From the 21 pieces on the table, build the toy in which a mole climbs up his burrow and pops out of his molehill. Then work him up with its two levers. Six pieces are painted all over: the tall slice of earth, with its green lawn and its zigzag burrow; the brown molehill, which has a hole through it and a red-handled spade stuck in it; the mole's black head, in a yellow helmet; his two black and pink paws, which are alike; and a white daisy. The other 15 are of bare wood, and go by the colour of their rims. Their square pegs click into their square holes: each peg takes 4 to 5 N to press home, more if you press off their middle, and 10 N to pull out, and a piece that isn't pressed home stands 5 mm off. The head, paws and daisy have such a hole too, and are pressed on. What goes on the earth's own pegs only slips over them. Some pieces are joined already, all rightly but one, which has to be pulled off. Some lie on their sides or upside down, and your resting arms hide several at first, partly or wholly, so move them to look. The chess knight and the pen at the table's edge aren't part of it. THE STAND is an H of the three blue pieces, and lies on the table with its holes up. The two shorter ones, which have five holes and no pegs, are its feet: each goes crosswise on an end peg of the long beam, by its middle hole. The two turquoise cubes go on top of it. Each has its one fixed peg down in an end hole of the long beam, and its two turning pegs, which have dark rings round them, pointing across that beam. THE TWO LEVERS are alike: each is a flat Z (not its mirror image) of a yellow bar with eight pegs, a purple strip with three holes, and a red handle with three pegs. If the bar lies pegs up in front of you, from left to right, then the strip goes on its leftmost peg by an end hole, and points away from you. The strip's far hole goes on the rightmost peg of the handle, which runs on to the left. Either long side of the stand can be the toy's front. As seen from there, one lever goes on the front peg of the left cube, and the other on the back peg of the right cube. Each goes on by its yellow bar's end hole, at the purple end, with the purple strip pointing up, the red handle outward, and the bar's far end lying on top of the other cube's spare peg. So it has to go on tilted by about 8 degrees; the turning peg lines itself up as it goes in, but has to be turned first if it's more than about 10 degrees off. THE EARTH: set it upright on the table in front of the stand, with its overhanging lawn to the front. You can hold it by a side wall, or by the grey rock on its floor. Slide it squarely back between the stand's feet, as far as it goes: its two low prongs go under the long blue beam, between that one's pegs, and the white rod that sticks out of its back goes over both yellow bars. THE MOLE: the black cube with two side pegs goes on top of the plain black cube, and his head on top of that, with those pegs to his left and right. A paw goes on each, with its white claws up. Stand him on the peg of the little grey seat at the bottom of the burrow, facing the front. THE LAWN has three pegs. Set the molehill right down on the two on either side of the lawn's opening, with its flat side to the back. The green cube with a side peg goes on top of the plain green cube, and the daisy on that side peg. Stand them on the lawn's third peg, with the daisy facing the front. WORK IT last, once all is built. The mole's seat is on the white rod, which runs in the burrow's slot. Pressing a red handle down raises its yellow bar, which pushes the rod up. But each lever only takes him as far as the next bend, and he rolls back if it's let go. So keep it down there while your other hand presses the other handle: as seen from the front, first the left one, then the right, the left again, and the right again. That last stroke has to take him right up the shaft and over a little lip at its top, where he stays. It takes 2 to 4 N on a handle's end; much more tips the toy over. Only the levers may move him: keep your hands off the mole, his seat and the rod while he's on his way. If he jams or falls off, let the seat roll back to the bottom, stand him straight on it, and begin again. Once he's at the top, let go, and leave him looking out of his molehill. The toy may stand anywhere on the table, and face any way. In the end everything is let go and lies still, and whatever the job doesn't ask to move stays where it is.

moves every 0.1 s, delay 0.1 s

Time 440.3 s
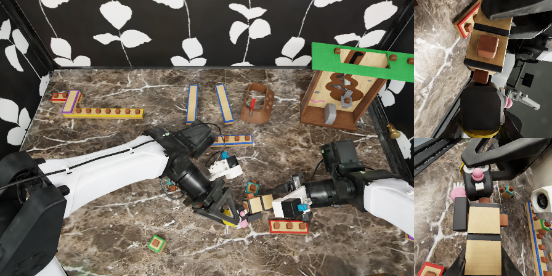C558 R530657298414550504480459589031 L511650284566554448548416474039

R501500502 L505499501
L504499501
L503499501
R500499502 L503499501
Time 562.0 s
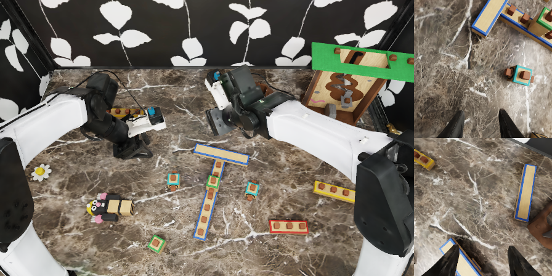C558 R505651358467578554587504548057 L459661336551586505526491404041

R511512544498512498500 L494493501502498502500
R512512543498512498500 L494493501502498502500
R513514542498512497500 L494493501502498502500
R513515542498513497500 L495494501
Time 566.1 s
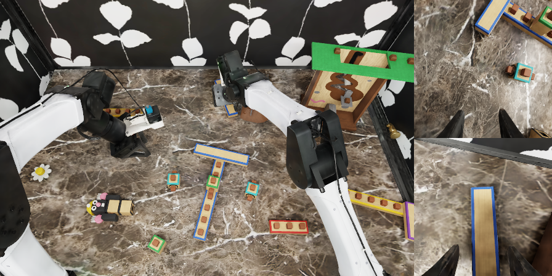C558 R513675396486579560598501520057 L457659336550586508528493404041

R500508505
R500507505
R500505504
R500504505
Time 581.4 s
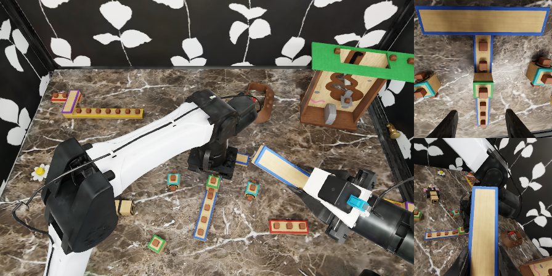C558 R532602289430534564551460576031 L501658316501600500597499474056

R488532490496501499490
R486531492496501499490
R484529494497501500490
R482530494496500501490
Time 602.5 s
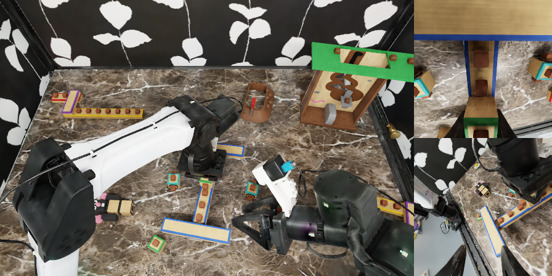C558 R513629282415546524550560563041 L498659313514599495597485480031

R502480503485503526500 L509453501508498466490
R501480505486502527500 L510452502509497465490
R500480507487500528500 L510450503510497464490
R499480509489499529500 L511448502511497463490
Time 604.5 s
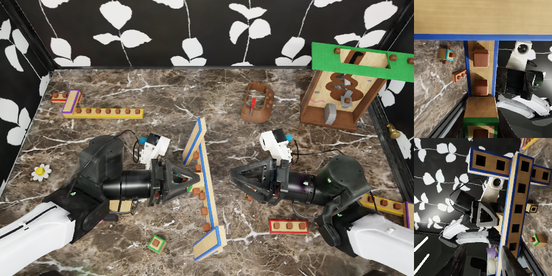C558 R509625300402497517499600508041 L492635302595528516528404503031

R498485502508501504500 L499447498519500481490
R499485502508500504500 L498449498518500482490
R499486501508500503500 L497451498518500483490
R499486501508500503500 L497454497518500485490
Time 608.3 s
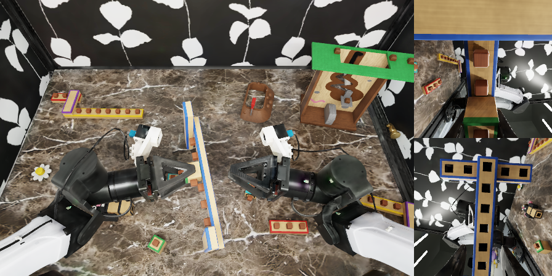C558 R509621301402493517496599515041 L492621301598503520505401488031

hold
hold
hold
hold
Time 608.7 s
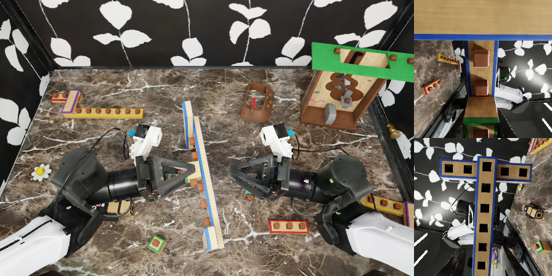C558 R509621301402493517496599515041 L492620301598503520505401487031

R491500500499501501515
R483500501498501502515
R479501503498502501508
R481503508497503501500
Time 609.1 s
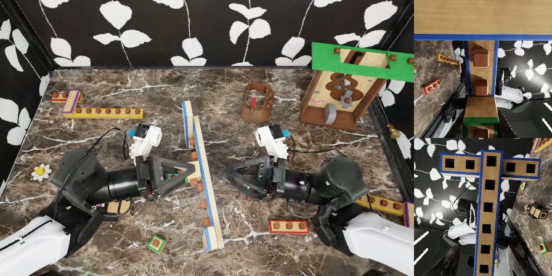C558 R505620300402492516494599516055 L492620301598502520505401487031

R486503509497504500500
R489504508497503500500
R491504507497503500500
R492505507497502499500
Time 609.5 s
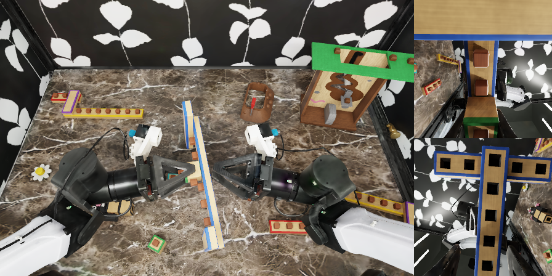C558 R500619301402491517494599516055 L492620301598503520505401487031

R491505506497502499500
R492505506497501499500
R493508505497501499500
R494509505497501498500
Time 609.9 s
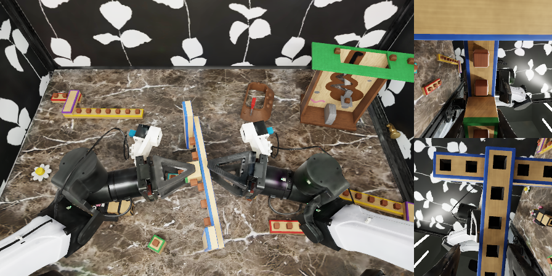C558 R498618302402490518493598516055 L492620301598503520505401487031

R496508503497501499500
R497506503
R498507503497501499500
R499507503497500498500
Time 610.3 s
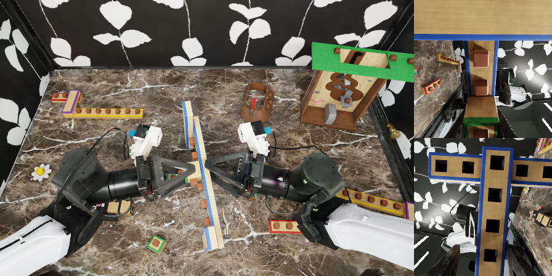C558 R497619302402490519493599515055 L492620301598503520505401487031

R499506502
R499507502497500499500
R499508502497500498500
R499509501497500498500
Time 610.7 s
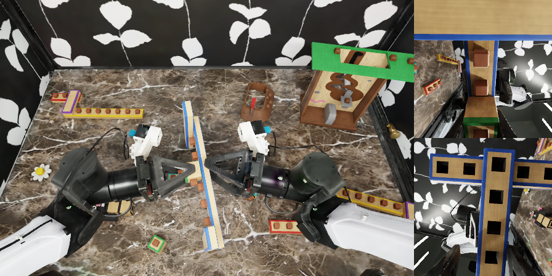C558 R497619302402490519493598516055 L492620301598503520505401487031

R499509501497500498500
R499509502497500498500
R499509502497500498500
R499509502497500498500
R499508501497500498500
R499510502497500498500
R499511503497500498500
R499510502497500498500
R500508502
R500505501
R500505501
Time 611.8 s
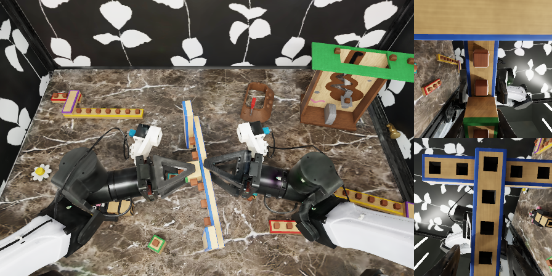C558 R496620303402491519494599514055 L492620301598503520505401487031

R500505501
R500505501
R500505501
R500505501
R500505501
R500503500
R500502500
hold
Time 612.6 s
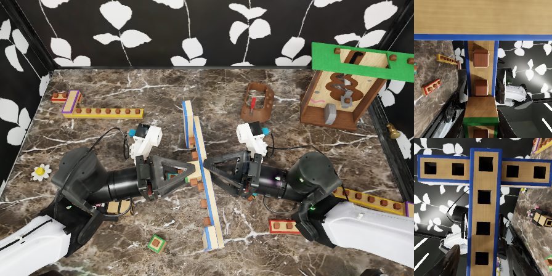C558 R496621303402492519494599514055 L492620301598503520505401487031

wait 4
R501501500500500500460
R501501500500500500460
R500501500500500500463
R500502499499500500471
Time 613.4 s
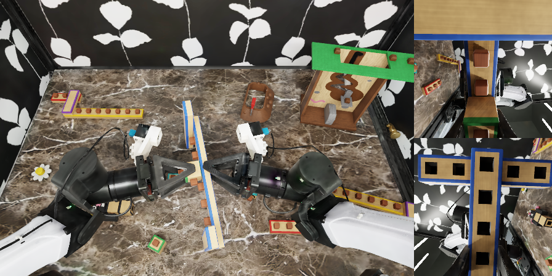C558 R496621303402492519494599514031 L492620301598503520505401487031

R500502499499500500471
R500502500499500500471
hold
hold
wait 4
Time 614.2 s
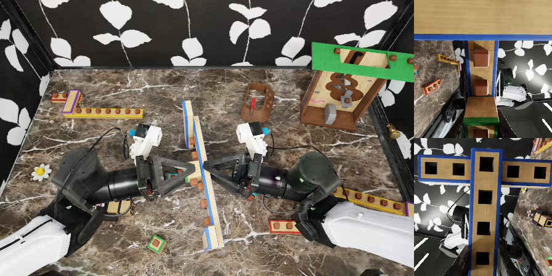C558 R496621303402492519494599514031 L492620301598503520505401487031

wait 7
R504501506500503500490 L498500501
R508500512500507501490 L496501503500499500490
R512500517500510501490 L494501504500498500490
R516500523499513501490 L493501504500497500490
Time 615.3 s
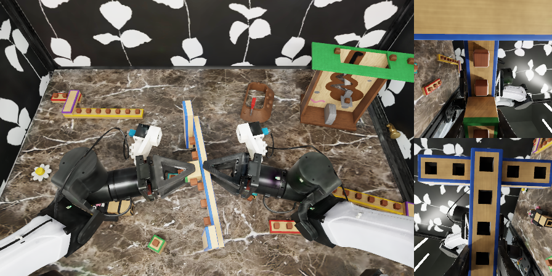C558 R496621303402491519494599513031 L491620301598503520505401487031

R518499525500514503490 L492501505501497498490
R521499528500516505490 L491500505502497496490
R523500530500519503490 L490501506501494498490
R524501531499523500490 L489502506500491500490
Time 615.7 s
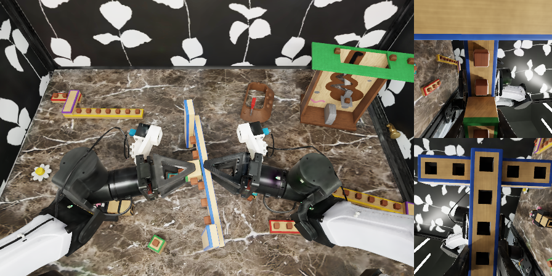C558 R497621303402490519493599512031 L492621301598502520505401488031

R522498531501520497490 L489500505500493503490
R517499525501514494490 L492501501499498505490
R506494510504502497490 L497510499496503505490
R500486502506496502490 L498516500495506503490
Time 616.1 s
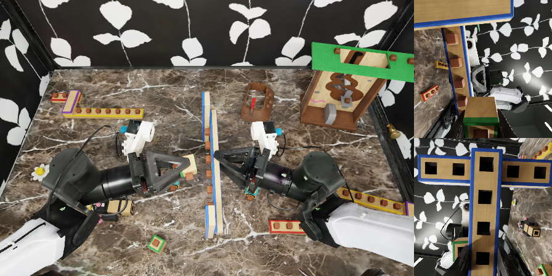C558 R502626311406497535499600507031 L489616303597500525504401483031

R498479494508492505490 L497518496495506502490
R496477488509490505490 L496515494496504502490
R496474484510490505490 L496510492497503501490
R497474485510491505490 L495511492496501502490
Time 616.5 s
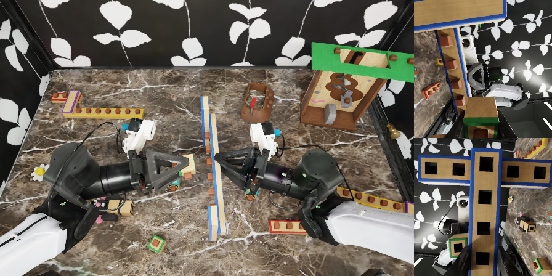C558 R502628310405499531500600505031 L489618303598501521504401484031

R497475485510492505490 L495512493496501502490
R498475485510492505490 L495514493495500502490
R498475484510493505490 L495518494494500503490
R499475484510493505490 L495519494493500503490
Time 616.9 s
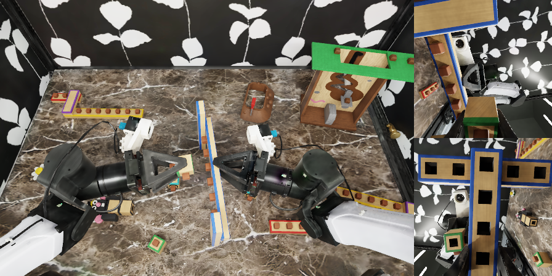C558 R501627308403498525499600505031 L488615302598499520503402481031

R500476486509494505490 L495519495493500503490
R500478489509495505490 L496520495493500503490
R500479491508496505490 L497521496492500503490
R501480492508497505490 L497521496492500503490
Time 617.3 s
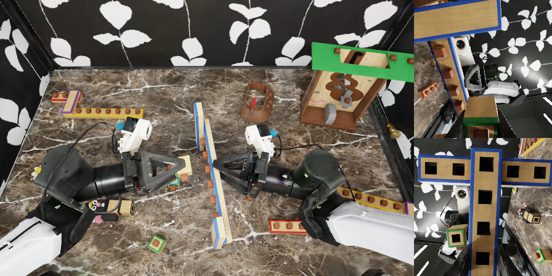C558 R501626306403497522498600506031 L487615301598498519502402480031

R501481493508498504490 L497520497492499503490
R501481493508498504490 L497519497493499503490
R501482494508498504490 L497519497493499503490
R501482494508498504490 L498520498492499503490
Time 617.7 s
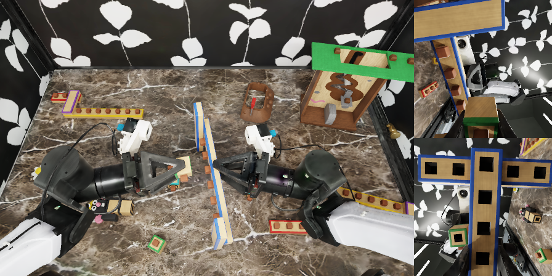C558 R501626306402496522498600507031 L487615301598498519502402480031

R501481494508498504490 L498520498492499503490
R501482494508498504490 L498520498492499503490
R501482494508498504490 L498520498492499503490
R501482494508498504490 L498520498492499503490
R501482494508498504490 L498520498493499503490
R501482494508498504490 L498518499493500503490
R501483494507499504490 L499511499495500502490
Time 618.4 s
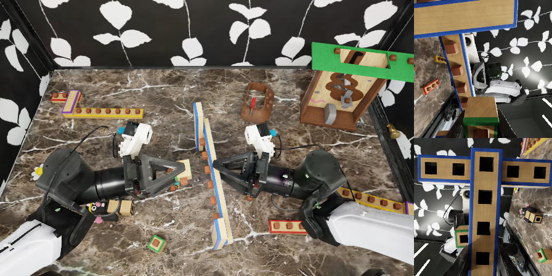C558 R501625305402495521497600508031 L487618300598500519503401484031

R501486496506499503490 L499508500497500502490
R500493497504499501490 L499507500497499502490
R499498499 L499507501497499502490
L499506501
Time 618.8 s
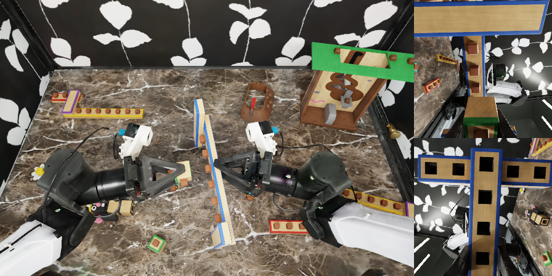C558 R501621304402492519494599513031 L487619300598501519504401485031

L499506500
L499505500
L499505500
L499505500
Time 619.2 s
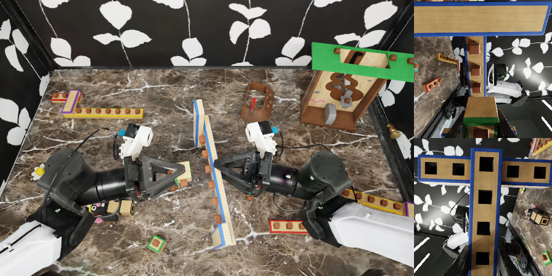C558 R501621304402492519494599513031 L487619300598501519504401486031

L499505500
L499505501
L499505501
L499505501
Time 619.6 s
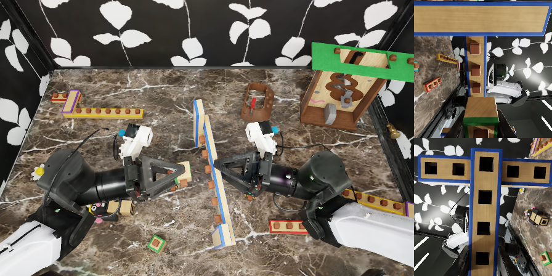C558 R501621304402492519494599514031 L487619300598501519504401486031

L499505501
L499505501
R500498500 L499504501
R500498500 L499504500
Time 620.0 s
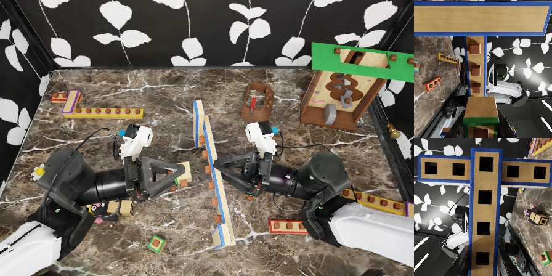C558 R501622304402492519495599513031 L487619300598502519505401487031

R500498500 L499503500
hold
hold
R500501501500501498490 L498503501500500502490
R500503502500501496490 L497505502500500504490
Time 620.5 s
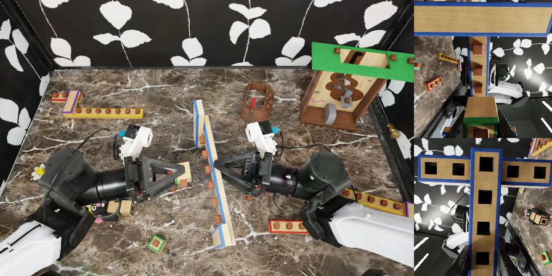C558 R501622304402492519495599514031 L487620300598503520505401487031

R499508503501501491490 L494508505499500507490
R499513504502501487490 L492509506499501510490
R499520506502501483490 L491508508499502512490
R500527506501501479490 L490509507499503514490
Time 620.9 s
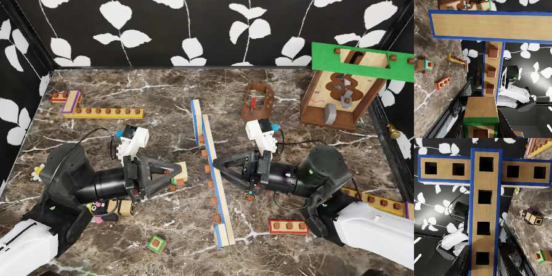C558 R501621305402498519502599517031 L484623302597510522513401490031

R501534507500502475490 L489513505498504516490
R502538508500503473490 L488518504497504517490
R503541507501503471490 L487523505495504518490
R503543506501502470490 L486526505494504520490
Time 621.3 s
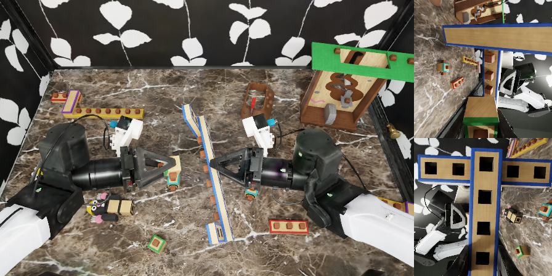C558 R500626307404518521522596520031 L480626307594525522527404490031

R505544506501502469490 L483527506494504522490
R505545507501502468490 L480528508494503524490
R506548507501503468490 L478530508494503526490
R507549507500503467490 L477532508493503527490
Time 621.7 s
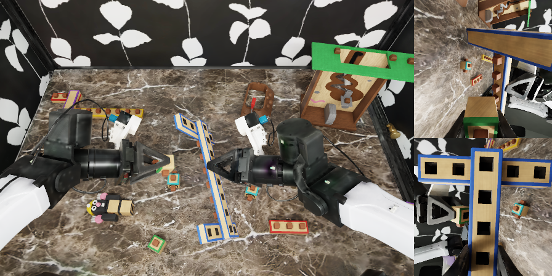C558 R500634309412541524546585524031 L475632311587544519546412493031

R508547506500503467490 L476531507493503528490
R509544508501503468490 L475531508493502528490
R510541508502503468490 L474530508493502528490
R511541507502504468490 L473529509493502528490
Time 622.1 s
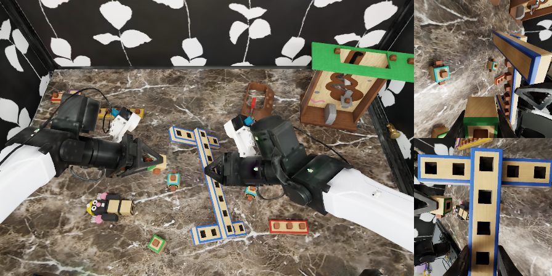C558 R500643311427563527569568525031 L469640316573566516567426496031

R511539507501504468490 L472529510493501528490
R512537507501504468490 L472528511493501528490
R513535507502504468490 L472527511493501528490
R514533506502504468490 L473527511493501528490
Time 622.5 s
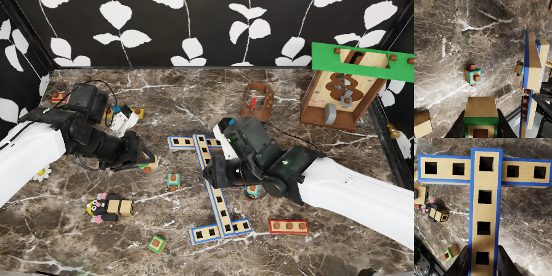C558 R499651313447579531584547527031 L461649321554584512584446499031

R515531505502504468490 L473527510493501528490
R516529505502505468490 L473526510493502529490
R517528503501505470490 L475525509493502528490
R518527502501505472490 L475523509493502528490
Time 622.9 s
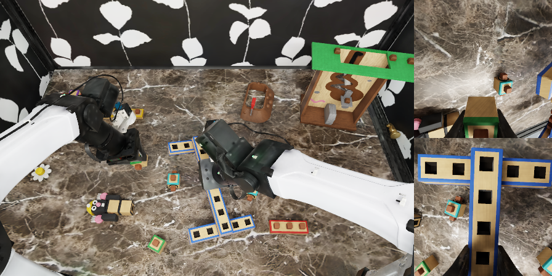C558 R498656315468588535594523527031 L454657326530595508595470501031

R519522500500504478490 L481516504494501520490
R519526500499504484490 L483515502494501518490
R518528499499504488490 L485515501495501516490
R515529499499503490490 L489514502495501514490
